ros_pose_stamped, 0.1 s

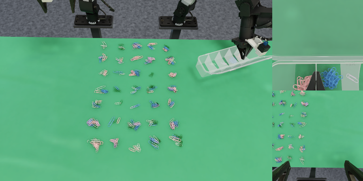R 273 -269 316, 49 1 -87, 3 -100 0, 93. L 276 495 70, 49 16 -86, 35 -94 3, 2. Camera 860 5 816, -47 0 -88, -1 100 1
right_pose: {position: {x: 0.2733, y: -0.2685, z: 0.3160}, orientation: {x: -0.967, y: -0.013, z: -0.253, w: 0.002}}
right_gripper: {position: 0.0932}
left_pose: {position: {x: 0.2763, y: 0.4947, z: 0.0701}, orientation: {x: -0.948, y: -0.175, z: -0.265, w: 0.035}}
left_gripper: {position: 0.0019}

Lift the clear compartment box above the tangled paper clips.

left_pose: {position: {x: 0.2808, y: 0.4969, z: 0.0886}, orientation: {x: -0.943, y: -0.171, z: -0.283, w: 0.045}}
left_gripper: {position: 0.0000}
